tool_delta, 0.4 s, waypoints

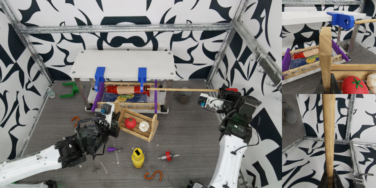R 340 547 464, 5 24 97, 0 -97 24, 9. L -105 601 386, 41 19 89, 91 -1 -42, 8. Camera 889, 0 77 63, 100 1 0

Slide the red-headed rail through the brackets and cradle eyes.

R509502505500500500491 L498500501500500500492
